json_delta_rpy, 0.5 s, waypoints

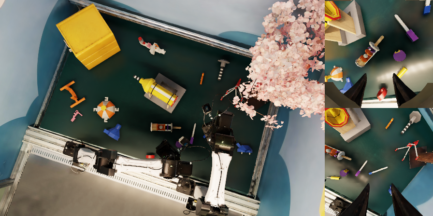R 323 -258 209, 33 8 -94, 64 -75 16, 45. L 172 -99 100, 51 13 -85, -44 -81 -39, 59. Camera 173 -67 1404, 12 4 -99, 30 -95 0

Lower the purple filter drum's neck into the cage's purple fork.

{"right": {"position": {"x": 4.1, "y": -16.7, "z": 7.4}, "rotation": {"roll": -0.2, "pitch": -4.5, "yaw": -5.6}, "grip": 0.51}, "left": {"position": {"x": 4.3, "y": -31.7, "z": -27.5}, "rotation": {"roll": -11.3, "pitch": 8.7, "yaw": 18.5}, "grip": 0.66}}
